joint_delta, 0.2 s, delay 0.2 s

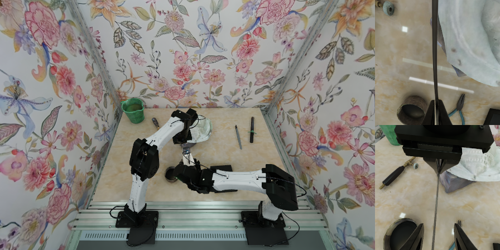R joints 73 100 66 -14 47 38, 244 68 158, 83 22 -51, 26 -96 1, 37. L joints -33 120 111 -78 -9 -45, 367 100 139, 14 10 -99, 22 -97 -7, 3. Camera -133 61 901, 64 0 -77, 0 -100 0

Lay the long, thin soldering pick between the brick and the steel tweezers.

R500500500500500500499 L499462503515484483497
